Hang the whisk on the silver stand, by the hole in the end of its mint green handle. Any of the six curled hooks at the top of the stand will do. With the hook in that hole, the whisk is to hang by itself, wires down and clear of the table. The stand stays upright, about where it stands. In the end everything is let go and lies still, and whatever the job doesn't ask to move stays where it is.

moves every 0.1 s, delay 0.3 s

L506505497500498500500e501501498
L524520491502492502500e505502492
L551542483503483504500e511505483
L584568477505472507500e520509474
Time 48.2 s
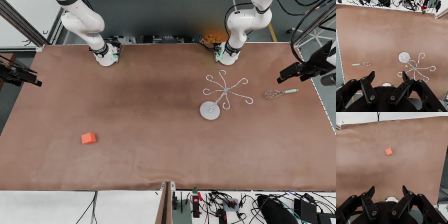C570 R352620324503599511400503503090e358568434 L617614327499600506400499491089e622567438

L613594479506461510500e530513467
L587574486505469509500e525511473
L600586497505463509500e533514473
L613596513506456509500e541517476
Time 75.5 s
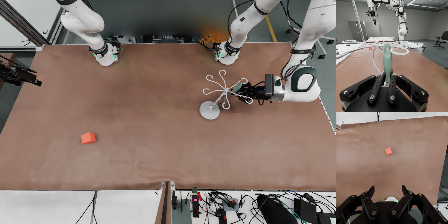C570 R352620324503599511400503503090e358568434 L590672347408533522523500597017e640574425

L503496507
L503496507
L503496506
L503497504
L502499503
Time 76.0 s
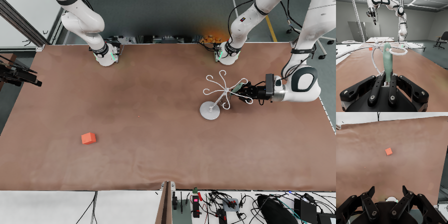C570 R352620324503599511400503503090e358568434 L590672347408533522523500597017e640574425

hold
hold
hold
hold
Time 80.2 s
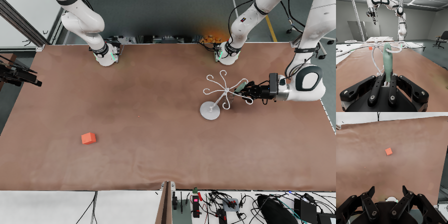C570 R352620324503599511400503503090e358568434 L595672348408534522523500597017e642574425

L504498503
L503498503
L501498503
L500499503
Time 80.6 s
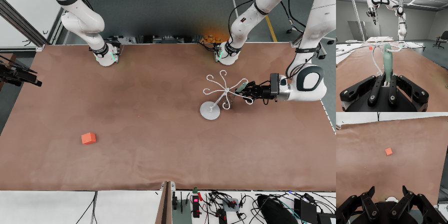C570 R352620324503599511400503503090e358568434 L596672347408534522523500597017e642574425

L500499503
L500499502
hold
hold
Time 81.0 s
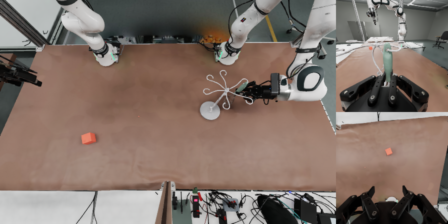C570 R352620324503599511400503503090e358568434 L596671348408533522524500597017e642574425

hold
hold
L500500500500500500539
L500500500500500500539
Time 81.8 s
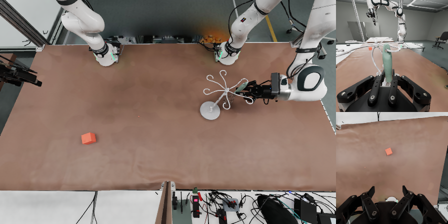C570 R352620324503599511400503503090e358568434 L597671348408533523524500597040e642574425

hold
hold
hold
hold
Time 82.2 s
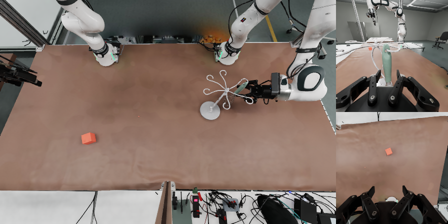C570 R352620324503599511400503503090e358568434 L597671348408533523524500597056e642574425

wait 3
L505501498500500500506
L511501497500500500506
L523498494500500500506
L529495491
L531494490
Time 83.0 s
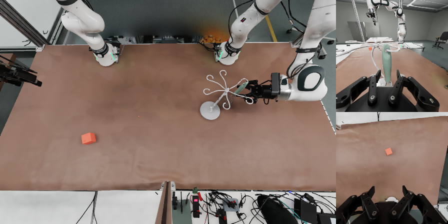C570 R352620324503599511400503503090e358568434 L598671348408533523524500597061e643575425

L527492491
L522492492
L517492494
L513493495
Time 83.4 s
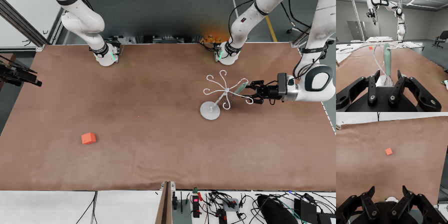C570 R352620324503599511400503503090e358568434 L606670346409534523524501597061e645576424

L511493496
L509494496
L509494496
L509494496
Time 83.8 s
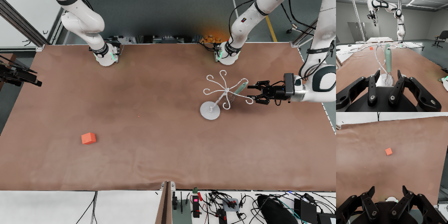C570 R352620324503599511400503503090e358568434 L611668345408533523525502597061e647577424

L509494496
L506495497
L504497498
L502498498503499500500
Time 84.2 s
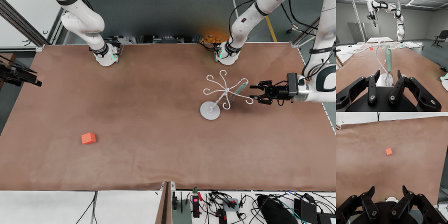C570 R352620324503599511400503503090e358568434 L613667344409533523525502597061e648577424

L501498499503499500500
L501498499503499500500
L501498499503499500500
L501498499
hold
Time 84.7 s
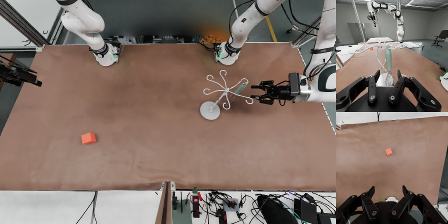C570 R352620324503599511400503503090e358568434 L614666344408533523525502597061e648577423

hold
hold
hold
hold
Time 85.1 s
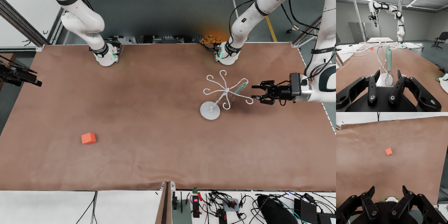C570 R352620324503599511400503503090e358568434 L614666344408533523524500597061e649577423

hold
hold
hold
hold
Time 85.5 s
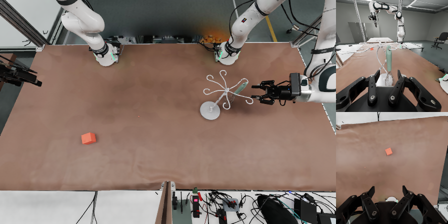C570 R352620324503599511400503503090e358568434 L614666344408532523524500597061e649577423

hold
hold
hold
hold
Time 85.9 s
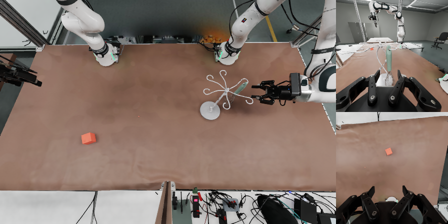C570 R352620324503599511400503503090e358568434 L614666344408532523524500597061e649577423

hold
hold
hold
hold
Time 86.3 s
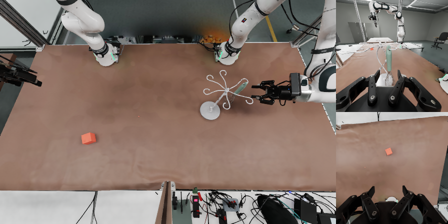C570 R352620324503599511400503503090e358568434 L614666344408532523524500597061e649577423

hold
hold
hold
hold
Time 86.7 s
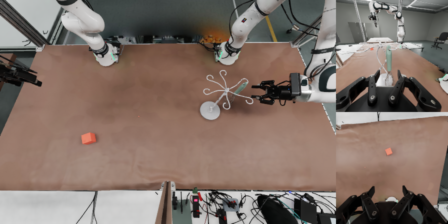C570 R352620324503599511400503503090e358568434 L614666344408532523524500597061e649577423

done
